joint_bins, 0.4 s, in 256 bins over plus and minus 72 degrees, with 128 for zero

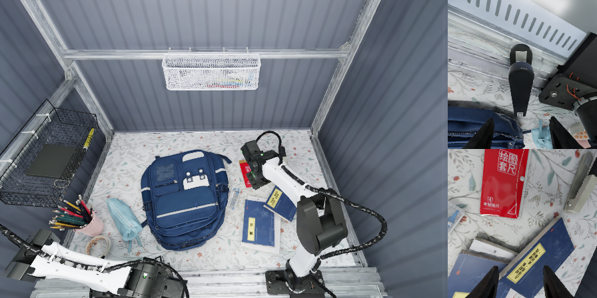R joints 22 97 74 -55 19 -2, 348 -221 126, 31 -22 -93, 31 -90 31, 45. L joints -101 70 46 -73 -9 55, 1 154 92, 19 9 -98, -40 92 1, 59. Camera -114 -67 903, 63 0 -78, -1 -100 -1

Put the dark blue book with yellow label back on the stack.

146 86 83 130 158 122 122 128 128 128 128 128 128 160
